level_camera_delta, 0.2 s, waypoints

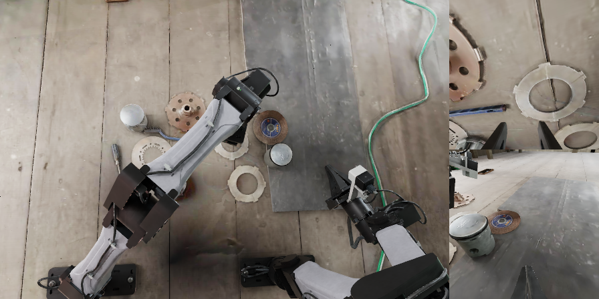R 369 696 90, -42 29 86, 90 -1 44, 0. L 85 721 179, -1 100 -2, 97 0 -23, 35. Camera 768, 13 97 19, 99 -13 0

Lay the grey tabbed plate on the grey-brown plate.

R501499500 L502507504502501499501
